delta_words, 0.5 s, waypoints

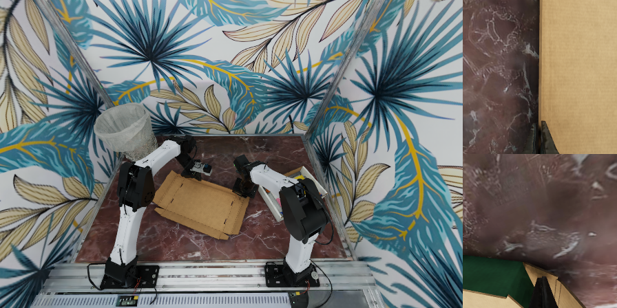R 58 767 355, -16 99 4, 92 16 -37, 0. L -153 755 440, 39 90 -20, -34 -6 -94, 3. Camera 798, 1 78 62, 100 -1 0

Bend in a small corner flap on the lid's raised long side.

R left 15 up 48 near 16 tipaway 1 L close 3
